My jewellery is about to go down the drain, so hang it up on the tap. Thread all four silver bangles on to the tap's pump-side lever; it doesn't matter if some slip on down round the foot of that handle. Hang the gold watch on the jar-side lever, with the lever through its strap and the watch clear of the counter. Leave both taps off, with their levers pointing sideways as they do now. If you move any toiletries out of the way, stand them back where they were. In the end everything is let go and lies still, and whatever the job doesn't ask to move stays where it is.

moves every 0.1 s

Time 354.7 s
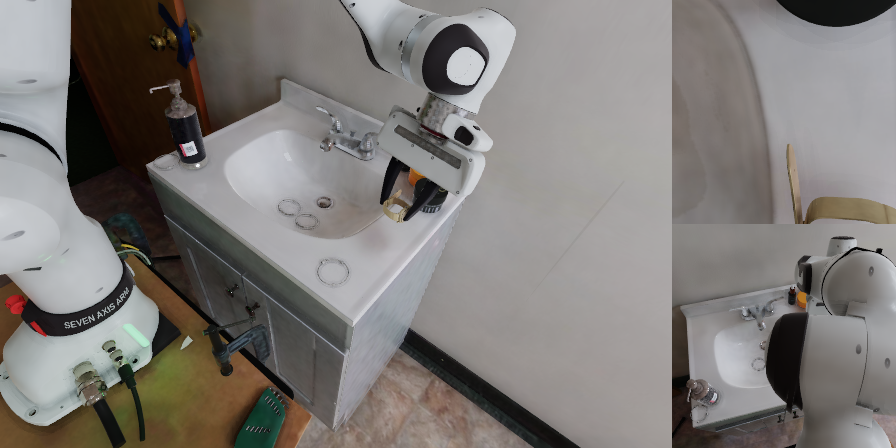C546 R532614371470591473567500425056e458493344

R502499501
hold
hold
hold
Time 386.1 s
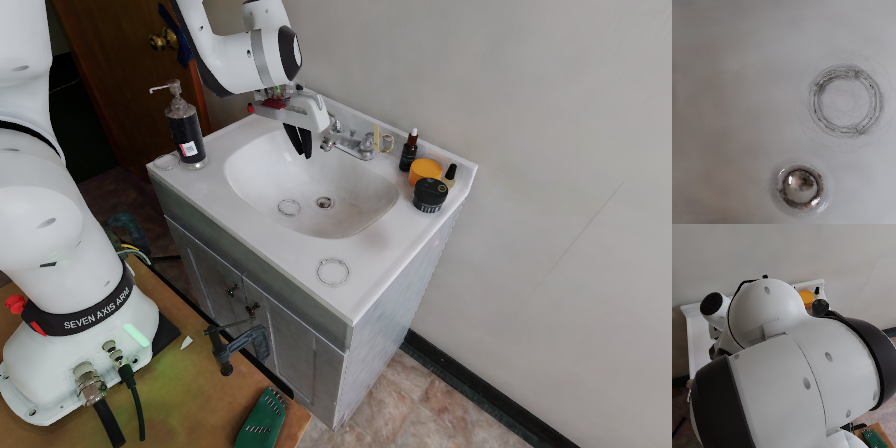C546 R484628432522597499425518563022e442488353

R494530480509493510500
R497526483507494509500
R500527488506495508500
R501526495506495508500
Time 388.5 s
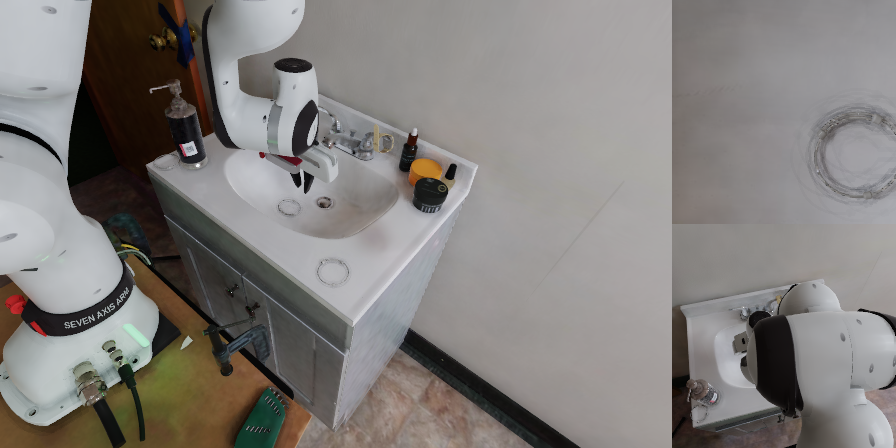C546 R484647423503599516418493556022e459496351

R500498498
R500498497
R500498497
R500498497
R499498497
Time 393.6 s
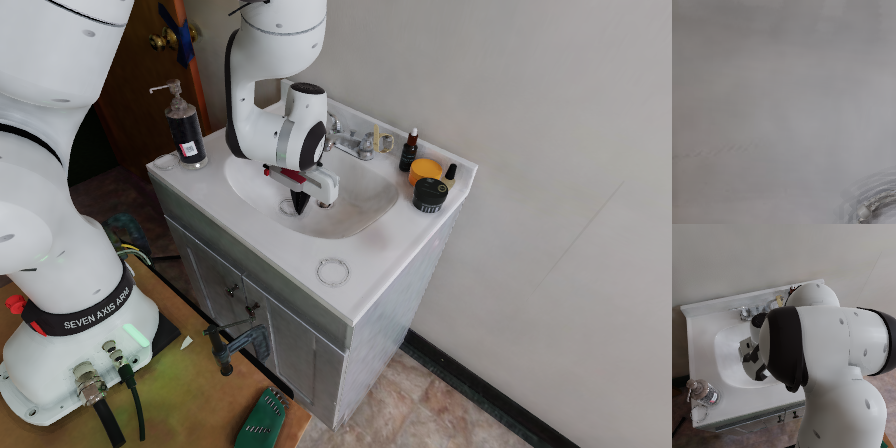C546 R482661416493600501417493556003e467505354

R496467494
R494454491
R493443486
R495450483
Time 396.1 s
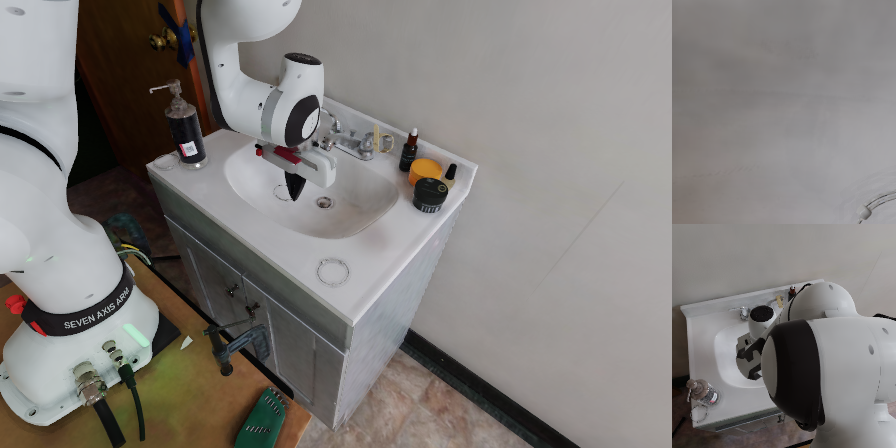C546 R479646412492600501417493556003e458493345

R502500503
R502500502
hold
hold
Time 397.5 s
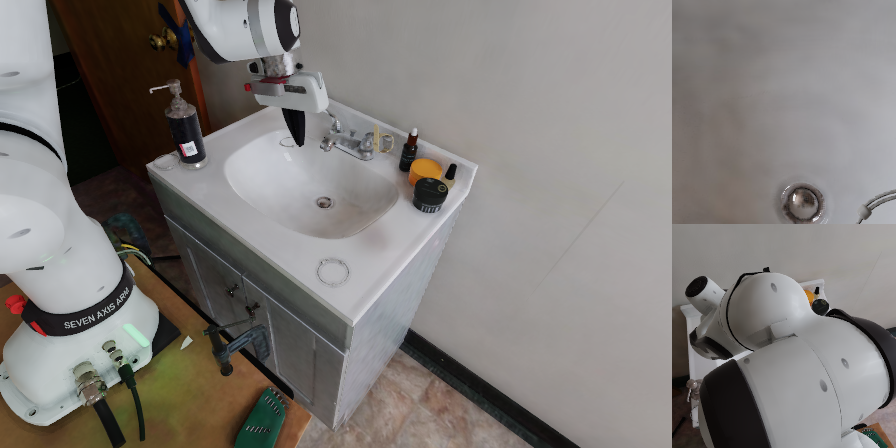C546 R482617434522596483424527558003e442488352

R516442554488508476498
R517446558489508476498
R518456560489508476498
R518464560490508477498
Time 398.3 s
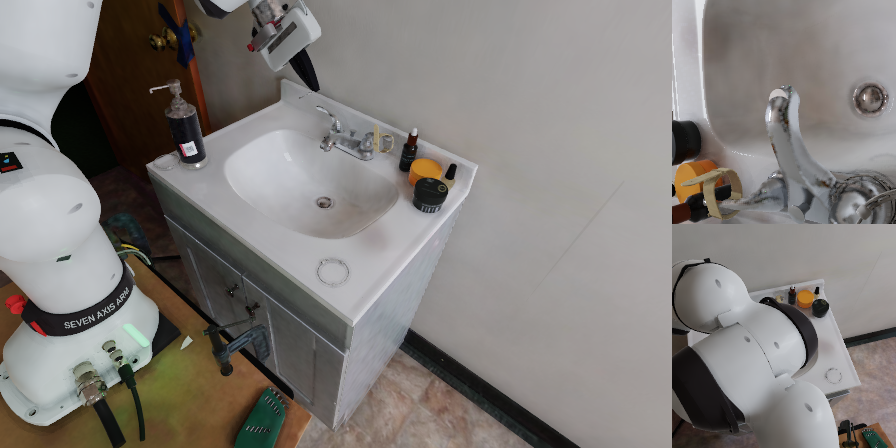C546 R490598460554576464446564554003e442502374

R513514510499505492498
R511509503500504494498
R509504500501504495498
R506500500501503495498
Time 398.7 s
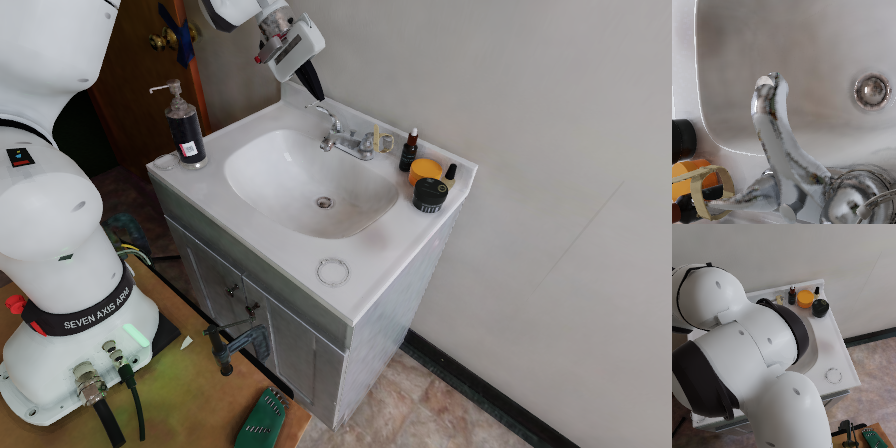C546 R494605461555574461449567554003e444508378

R505499500501502495498
R505500500501502496498
R506501499502502496498
R507502499502502496498
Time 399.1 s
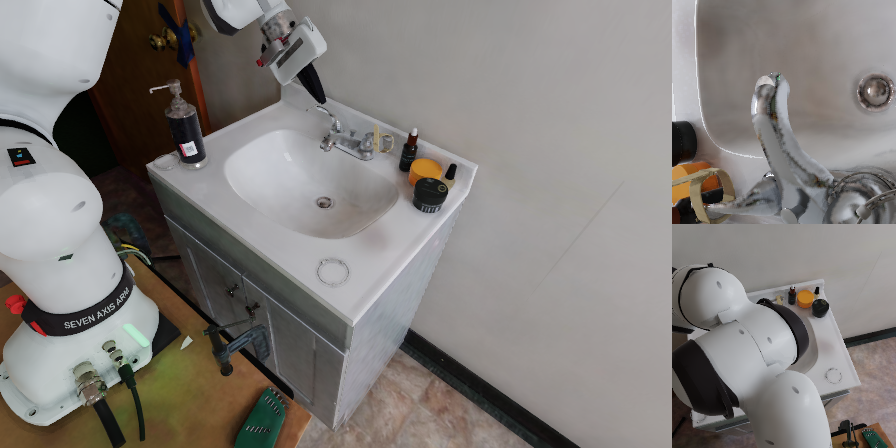C546 R495606460555573460450568554003e444509379

R506500500502501496498
R504499501502501496498
R503498502503501496498
R502497502503501496514
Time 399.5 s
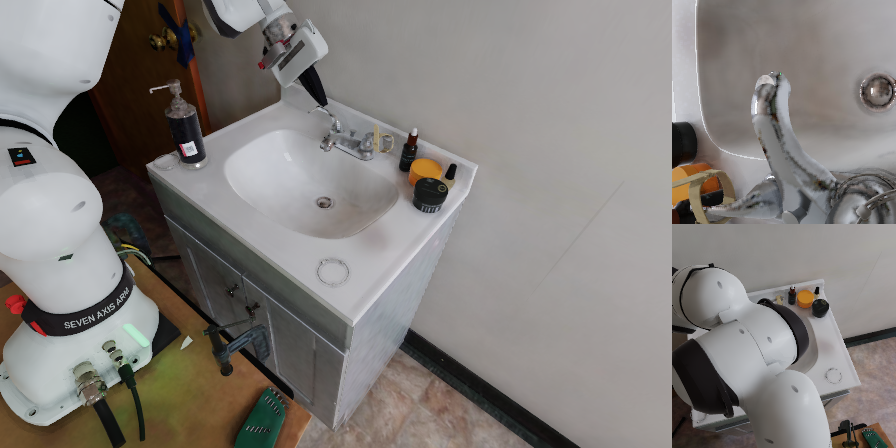C546 R496607460555573459450568554004e444509379

R502496502503501496512
R502496502503501496508
R500498502502500497500
hold
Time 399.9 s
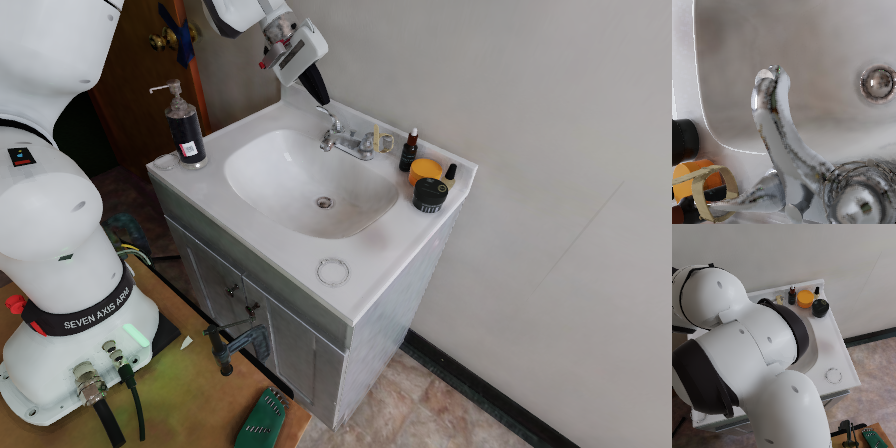C546 R496607460557572460452568555014e444509379

hold
R498499499
R498499499
R498499499
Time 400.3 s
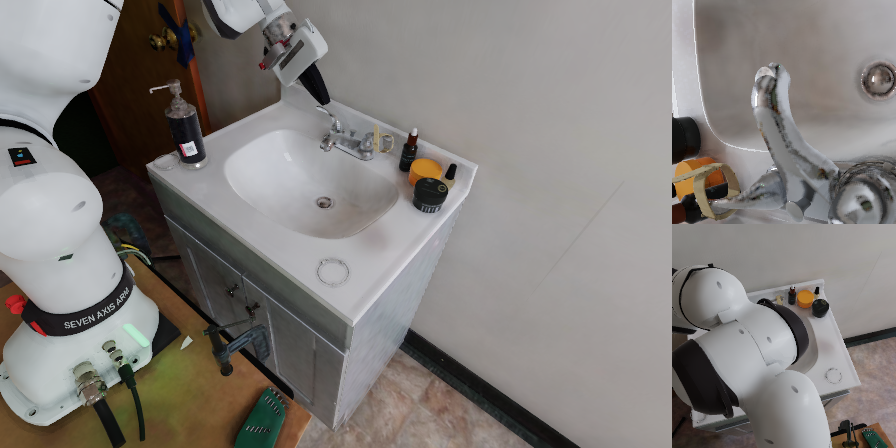C546 R497607460558572461453568555014e444509379

R498499499
R498499499
R498499499
R499499499
hold
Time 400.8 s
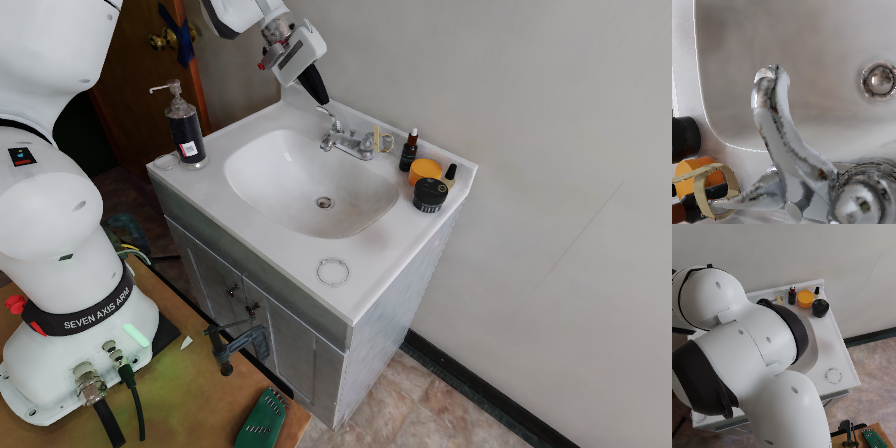C546 R496607460558571461453569555014e444508379

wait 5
R501482497502503501500
R501466496504505500500
R501459487510510500500
R501458477514515500500
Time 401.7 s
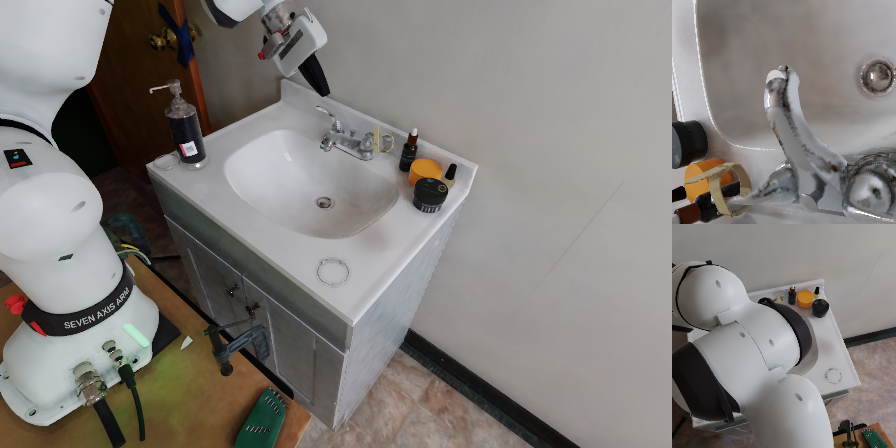C546 R496599460556574462456565562014e443505375

R501469463516518500500
R502480454518519500500
R501492447517519499510
R500499444517519499510
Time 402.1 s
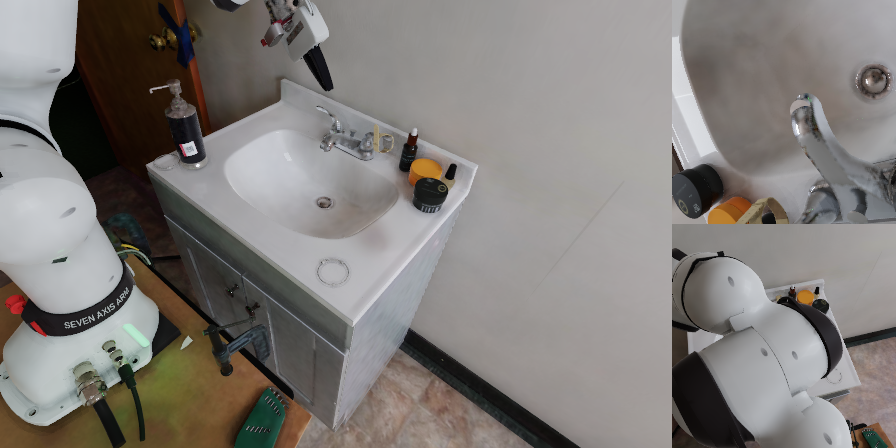C546 R498593449549580465470553579021e441494365

R498501453513515500506
R497503454512514500500
R498503454512515500500
R498503458511514500500
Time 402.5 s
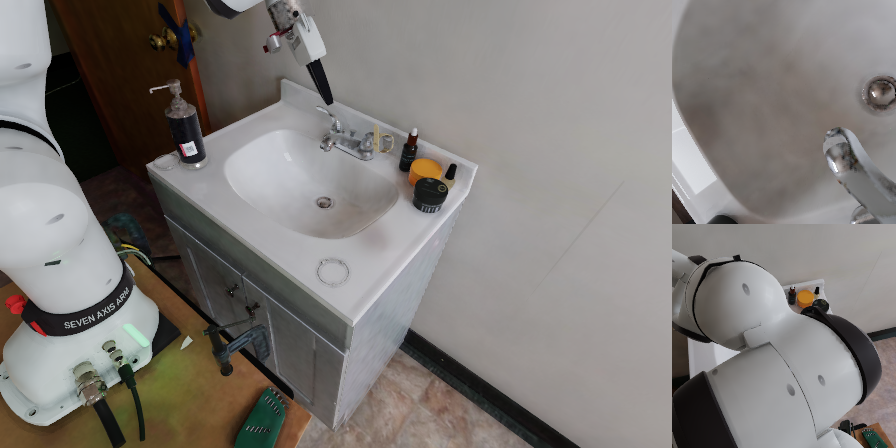C546 R498595435544584467484543589024e438487354

R500504456511514500500
R500504455512514500500
R500504457511514500500
R500505455511514500500
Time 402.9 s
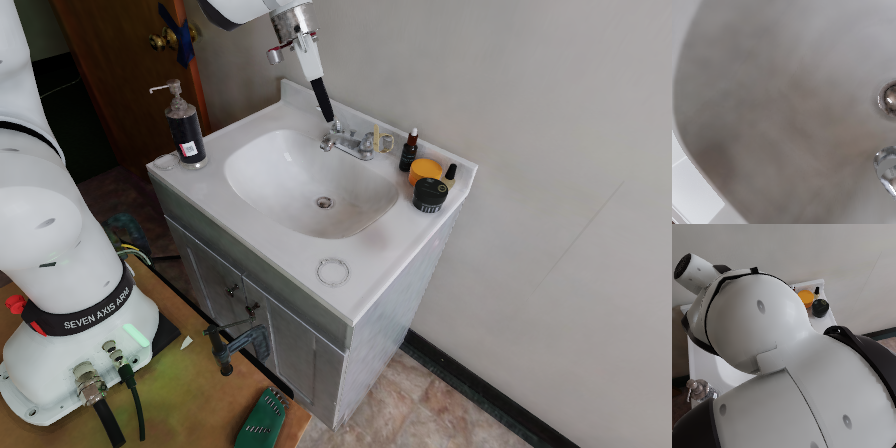C546 R499597422539587470498533594024e433482346

R500505455511515500500
R500505457511514500500
R500505456510515500500
R500505455510515500500
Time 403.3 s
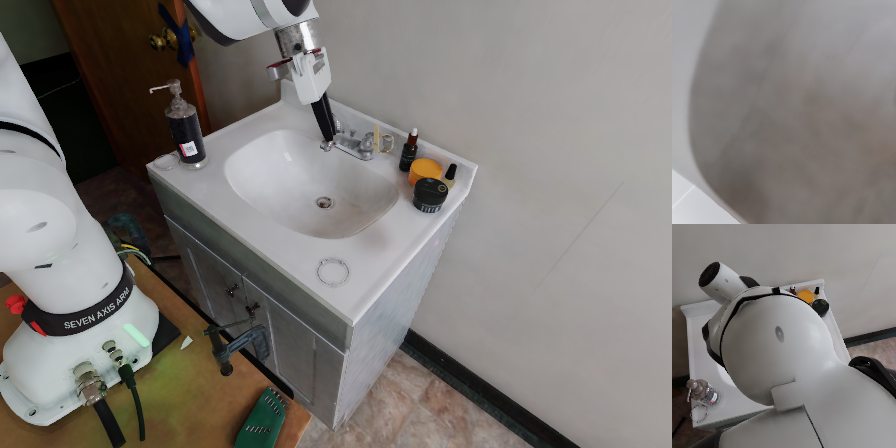C546 R500600408533590473514523596024e428479339

R501505457510515500500
R501505457510515500500
R502506457510515501500
R502505458509515501500
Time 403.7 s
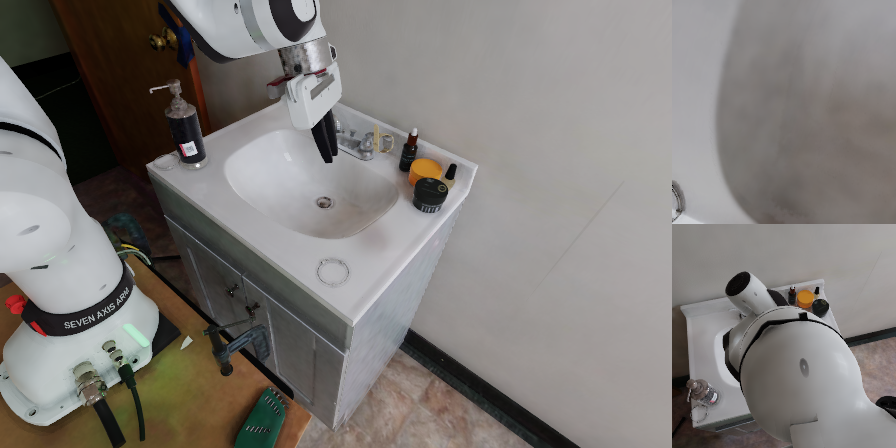C546 R500603394528593477530515594024e423477332

R502506458509515501500
R502506457508515501500
R503506459508515501500
R503506458508515501500
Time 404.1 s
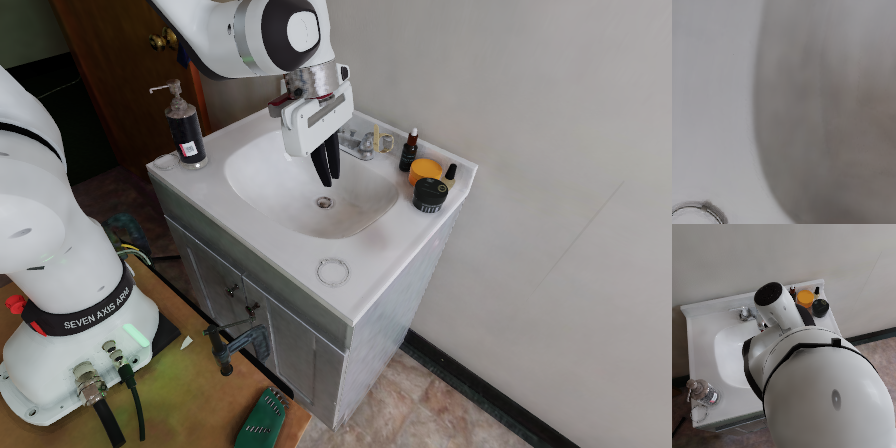C546 R501607380522596480545508589024e419476327

R504506458508515501500
R504506459507515501500
R505506458507515501500
R506506458506515502500
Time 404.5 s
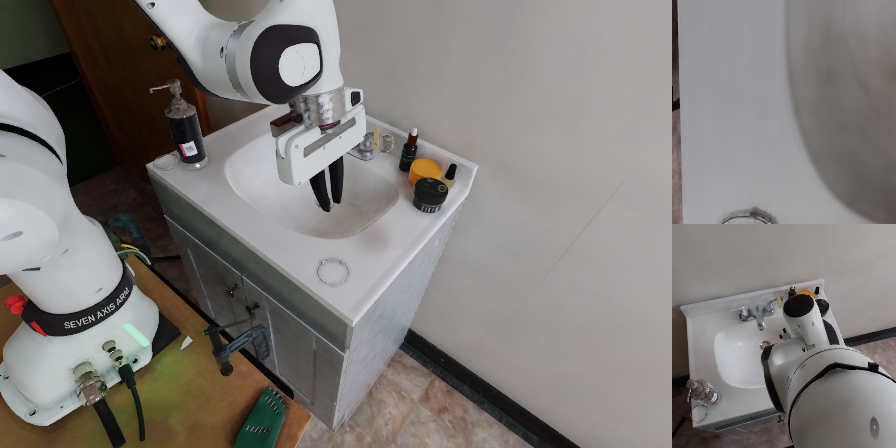C546 R501610366516597484561503580024e417476323

R506506458506515502500
R507506458506515502500
R507506458506514502500
R507506460505513503500
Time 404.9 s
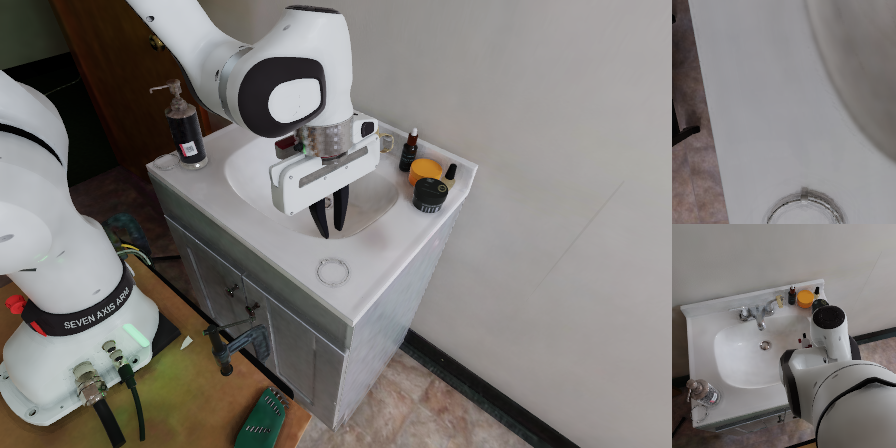C546 R501614353511599488575500566024e416476321

R507503470503508502500
R508501475503506502500
R508501480502504501500
R508500481502503501500
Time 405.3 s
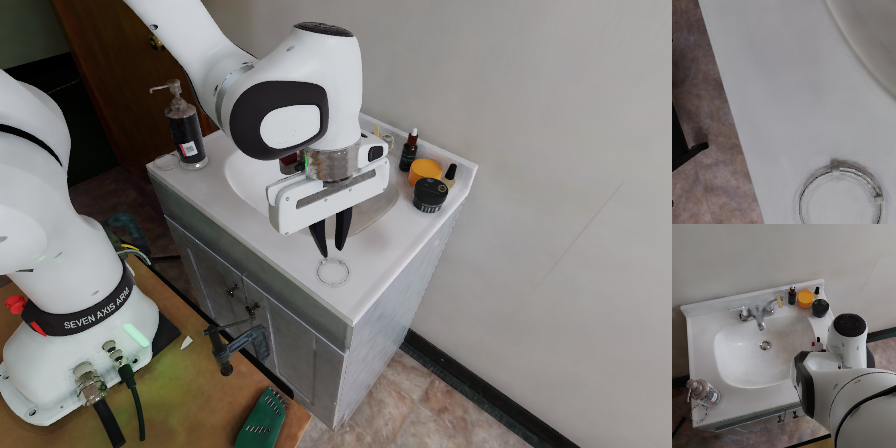C546 R502615345507599490582499557024e416476319

R508500482502502501500
R508500484501501501500
R508500487501501501500
R509499489
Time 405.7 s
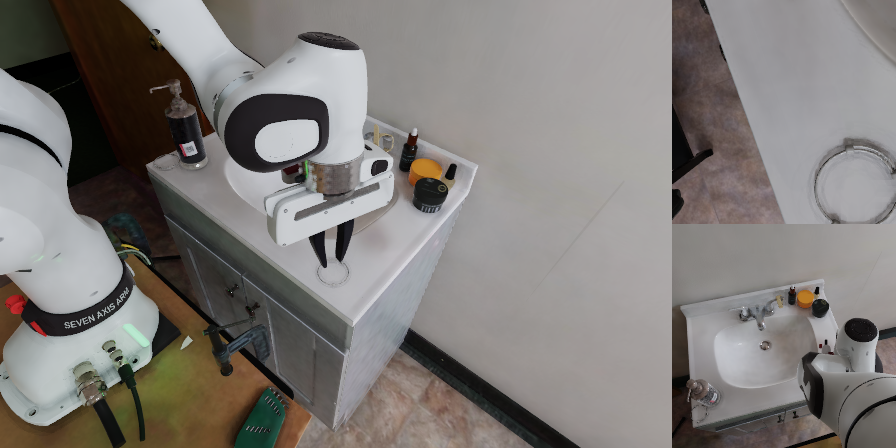C546 R502616340506599492585499552024e416476318

R509499490501500501500
R509500489
R509500490500499501500
R509500492
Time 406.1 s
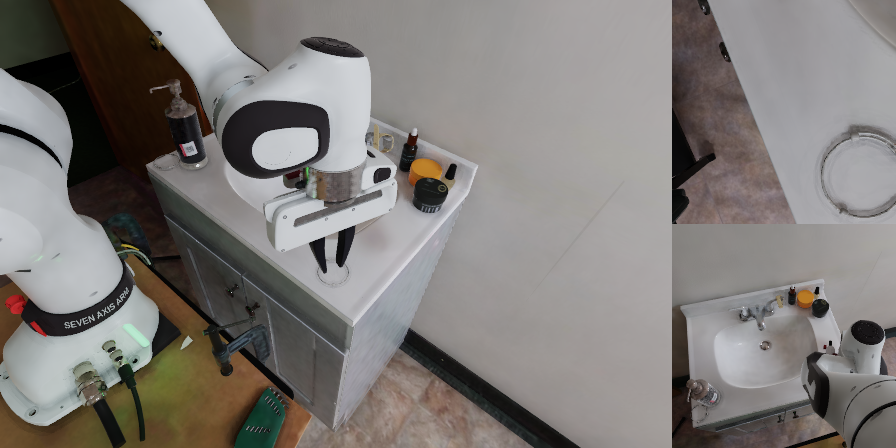C546 R502617338505600493587499549024e416476318

R509499495
R508499497500496500500
R508499498500496500500
R508499498499496500500
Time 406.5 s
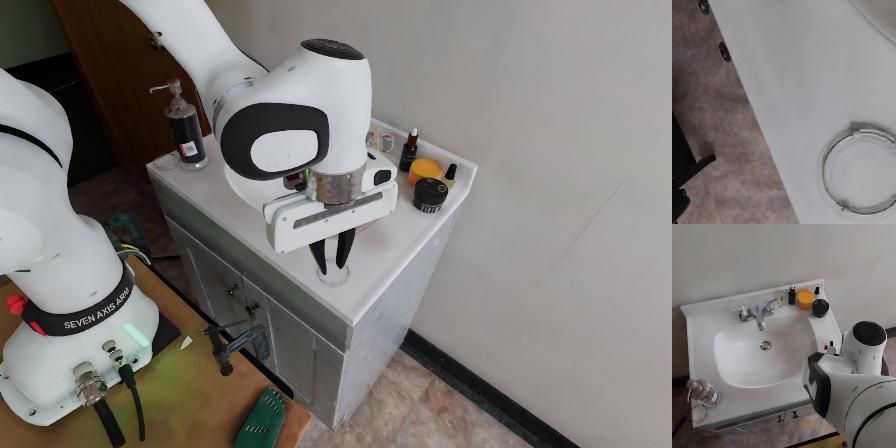C546 R502617337505600493587499549024e416476318

R509499498499496500500
R508499498499497500500
R508499499
R506500500
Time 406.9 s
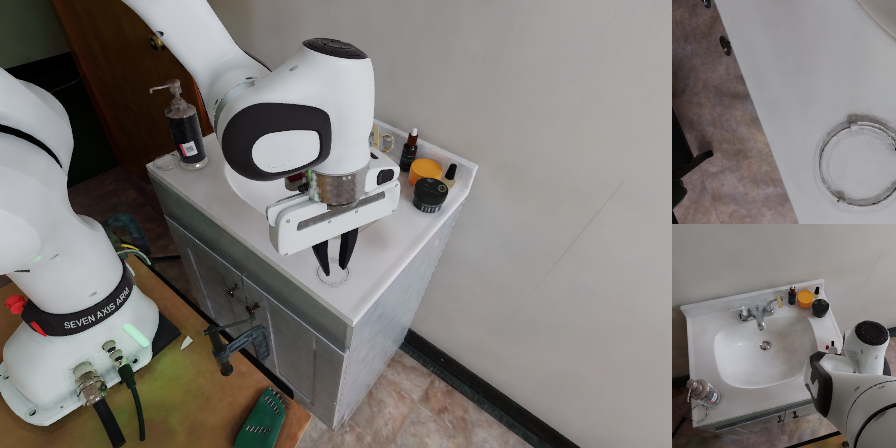C546 R503616337506600493586499551024e417476318

R504501501
R502502501
hold
hold
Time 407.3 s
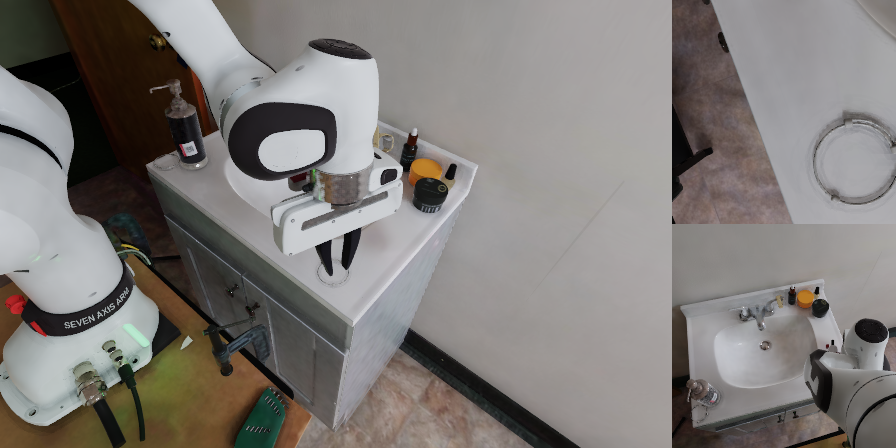C546 R504617337505600492585499552024e418476319

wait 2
R499499500
R499499500
R499499500
R499499500
R499499500
R492509505502500502500
R487517509504500503500
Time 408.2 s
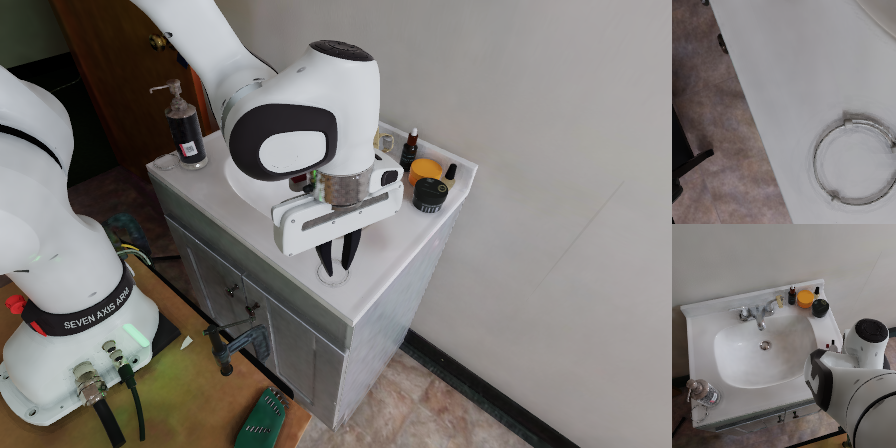C546 R504617337504600493586500551024e419476319

R485522511504500503500
R485525512504499502500
R488524511504498502500
R490522510504498501500
